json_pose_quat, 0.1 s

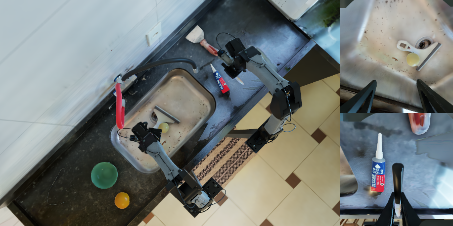R 353 -329 229, 1 1 -100, -2 -100 -1, 15. L 382 203 177, -3 -2 -100, 59 -81 0, 83. Camera 350 117 1409, 6 -6 -100, -71 -71 0
{"right": {"position": [0.353, -0.329, 0.229], "rotation": [0.004, -1.000, 0.010, -0.003], "gripper": 0.015}, "left": {"position": [0.382, 0.203, 0.177], "rotation": [0.006, 0.951, 0.310, -0.016], "gripper": 0.083}}

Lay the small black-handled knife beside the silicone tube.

{"right": {"position": [0.354, -0.345, 0.207], "rotation": [0.001, -1.000, 0.022, 0.008], "gripper": 0.000}, "left": {"position": [0.390, 0.176, 0.167], "rotation": [-0.001, 0.957, 0.291, -0.012]}}
